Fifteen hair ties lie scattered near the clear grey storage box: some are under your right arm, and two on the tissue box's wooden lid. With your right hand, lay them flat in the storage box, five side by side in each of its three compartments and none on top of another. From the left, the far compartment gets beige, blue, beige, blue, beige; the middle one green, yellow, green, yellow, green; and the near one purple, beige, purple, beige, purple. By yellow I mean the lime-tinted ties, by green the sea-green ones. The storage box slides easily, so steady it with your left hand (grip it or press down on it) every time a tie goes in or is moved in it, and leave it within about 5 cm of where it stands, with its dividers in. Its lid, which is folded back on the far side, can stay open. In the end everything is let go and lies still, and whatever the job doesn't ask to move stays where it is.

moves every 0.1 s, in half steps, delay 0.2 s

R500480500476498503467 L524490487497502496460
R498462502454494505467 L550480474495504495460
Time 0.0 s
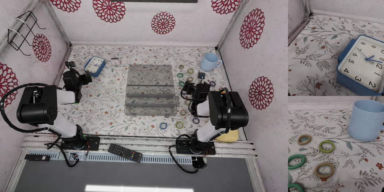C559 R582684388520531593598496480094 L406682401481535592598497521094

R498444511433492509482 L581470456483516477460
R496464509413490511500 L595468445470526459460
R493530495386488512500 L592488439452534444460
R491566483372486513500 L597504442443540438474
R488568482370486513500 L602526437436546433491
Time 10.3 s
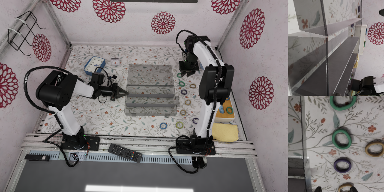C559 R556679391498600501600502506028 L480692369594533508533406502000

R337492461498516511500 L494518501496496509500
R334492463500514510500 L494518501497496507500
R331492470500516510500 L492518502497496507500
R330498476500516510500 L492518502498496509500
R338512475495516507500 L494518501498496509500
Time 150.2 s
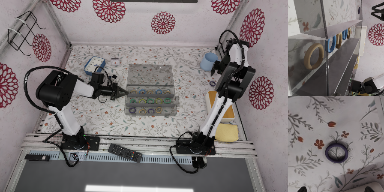C559 R617687397503600502590498457059 L480692370594534509534406502000

R507556507497496505500 L493518497495496507500
R505552505495498505500 L493518497495496507500
R504548501495498505500 L493518497495496507500
R502540498495498505500 L493518497495496507500
R501532496495498505500 L493518497495496507500
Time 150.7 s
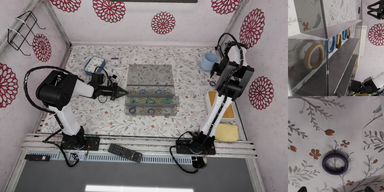C559 R618692398502600501591498458059 L480692370594534509534406502000

R501530496495498505500 L493518497495496507500
R501528496495498505500 L493516497495496507500
R501526496495498505500 L493518497495496507500
R499520496497498505500 L493518497495496507500
R500510498 L493518497495496507500
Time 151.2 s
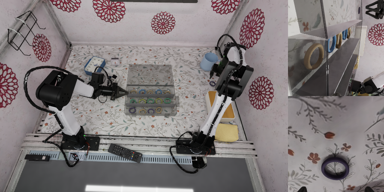C559 R618695398502600500591498458059 L480692370594534509534406502000

L493516497495496507500
L493518497495496507500
L493518497495496507500
L493518497495496507500
L493518497495496507500
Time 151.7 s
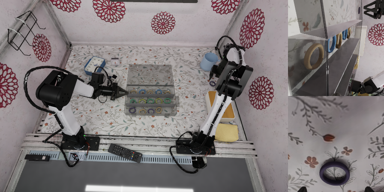C559 R618697398501600499591499459059 L480692370594534509534406502000

L493518497495496507500
R501518504 L493518497495496507500
R502536508 L493518497495496507500
R502546508 L493518497495496507500
R501548506 L493518497495496507500
R501544504500500500493 L493518497495496507500
R501540506502500498493 L493518497495496507500
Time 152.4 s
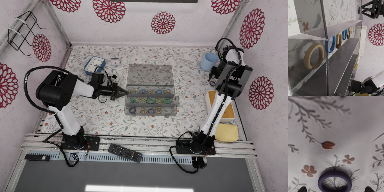C559 R618702398500600498591499459059 L480692370594534509534406502000

R502528508502500498470 L493518497495496507500
R501526504500500498474 L493516497495496507500
R500524500498500500486 L493516497495496507500
R498524498498500500490 L493518497495496507500
R498492498498500500491 L493518497495496507500
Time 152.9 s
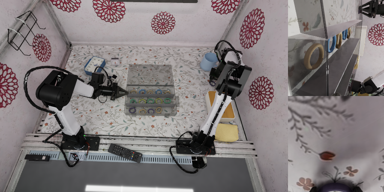C559 R618704399500600499591499459037 L480692370594534509534406502000

R498460498498500500491 L493518497495496507500
R498412498 L493518497495496507500
R498366500500496498490 L493518497495496507500
R474360481499492496490 L493516497495496507500
R444378452493488497490 L493516497495496507500
R401416411489484498490 L493516497495496507500
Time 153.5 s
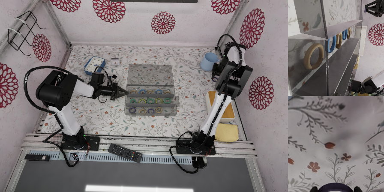C559 R619693401502600502591499460036 L480692370594534509534406502000

R369432404493478495490 L493518497495496507500
R356448400500476492490 L493518497495496507500
R363458417507476486490 L493516497495496507500
R373468423511480486490 L493518497495496507500
R377474424511480486490 L493518497495496507500
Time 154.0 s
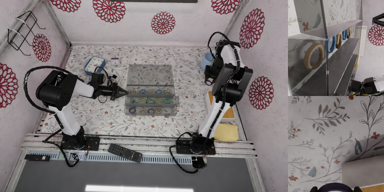C559 R597683383500600493596498473036 L480692370594534509534406502000

R377478422511482486490 L493516497495496507500
R376478420512484487490 L493518497495496507500
R376478418512486487490 L493518497495496507500
R376480416510490490490 L493518497495496507500
R379484416510494490490 L493516497495496507500
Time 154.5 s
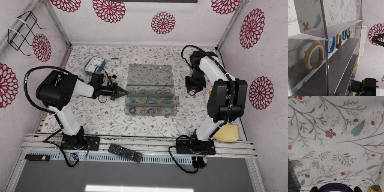C559 R569681365507600494599493492036 L480692370594534509534406502000

R385486413508498490490 L493518497495496507500
R410500428507504493490 L493518497495496507500
R434510446505510493490 L493518497495496507500
R469520476505514495490 L493518497495496507500
R485526497507514496490 L493518497495496507500
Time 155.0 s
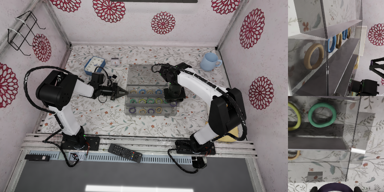C559 R542681348511599497599489507036 L480692370594534509534406502000

R494532509508510498490 L493516497495496507500
R494534511506506499490 L493518497495496507500
R494520511508504498490 L493518497495496507500
R494508509508502498490 L493518497495496507500
R497498507508502498490 L493518497495496507500
